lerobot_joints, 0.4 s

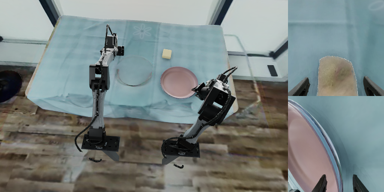R joints -29 106 64 -37 -32 15, 354 -324 37, 40 38 -83, -54 -64 -55, 42. L joints 1 151 125 -16 1 0, 678 234 27, 74 -1 -67, 0 -100 1, 88. Camera -187 -8 986, 46 1 -89, 7 -100 2
{"right_j1.pos": -28.7, "right_j2.pos": 105.7, "right_j3.pos": 63.6, "right_j4.pos": -36.8, "right_j5.pos": -31.8, "right_j6.pos": 15.4, "right_grip.pos": 45, "left_j1.pos": 0.6, "left_j2.pos": 151.2, "left_j3.pos": 125.4, "left_j4.pos": -16.4, "left_j5.pos": 0.8, "left_j6.pos": -0.1, "left_grip.pos": 95}

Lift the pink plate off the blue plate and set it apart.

{"right_j1.pos": -28.8, "right_j2.pos": 105.8, "right_j3.pos": 64.0, "right_j4.pos": -38.9, "right_j5.pos": -32.9, "right_j6.pos": 15.0, "right_grip.pos": 45, "left_j1.pos": 0.7, "left_j2.pos": 151.1, "left_j3.pos": 125.0, "left_j4.pos": -15.8, "left_j5.pos": 1.0, "left_j6.pos": -0.3, "left_grip.pos": 95}
